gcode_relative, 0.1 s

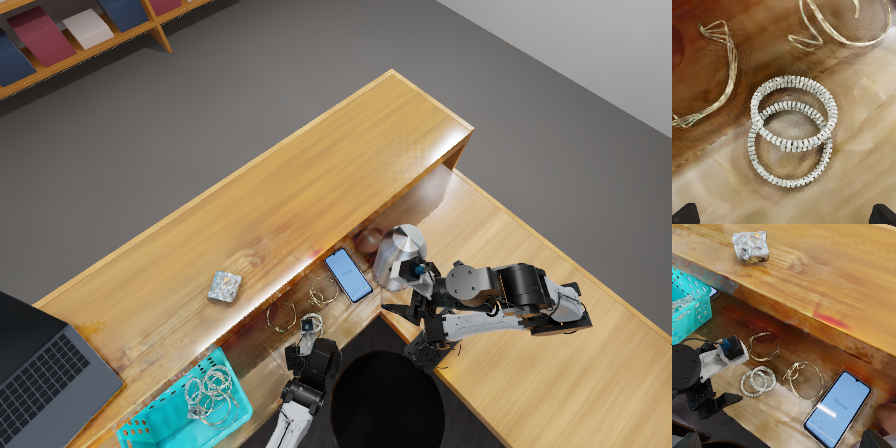R 146 -204 386, 72 47 -52, 54 -84 -1, 79. L 219 -21 69, 51 -33 -79, -56 -83 -2, 88. Camera 68 21 1092, 34 -30 -89, -67 -75 0

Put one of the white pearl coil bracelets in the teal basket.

T1 G91 G1 X0.0 Y0.0 Z0.0 A0.0 B0.0 C0.0 S79.3
T2 G91 G1 X0.7 Y-2.2 Z-2.0 A0.0 B-0.1 C0.4 S88.5
